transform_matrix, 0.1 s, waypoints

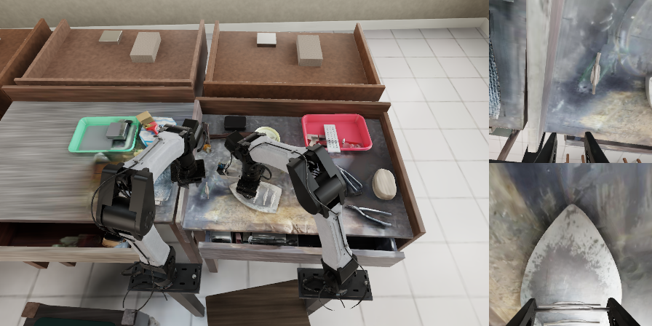R 298 4 36, -1 -1 -100, 96 -29 0, 66. L 271 195 99, -1 -1 -100, 21 -98 1, 28. Camera -194 4 917, 56 2 -83, 4 -100 0
right matrix: 0.288 0.957 -0.006 0.298 0.957 -0.289 -0.007 0.004 -0.009 -0.004 -1.000 0.036; gripper: 0.066
left matrix: 0.978 0.210 -0.011 0.271 0.210 -0.978 -0.008 0.195 -0.012 0.005 -1.000 0.099; gripper: 0.028

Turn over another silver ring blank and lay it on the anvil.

right matrix: 0.284 0.959 -0.008 0.298 0.959 -0.284 -0.008 0.006 -0.010 -0.005 -1.000 0.024; gripper: 0.054
left matrix: 0.977 0.215 -0.007 0.272 0.215 -0.977 -0.012 0.195 -0.009 0.010 -1.000 0.098; gripper: 0.027
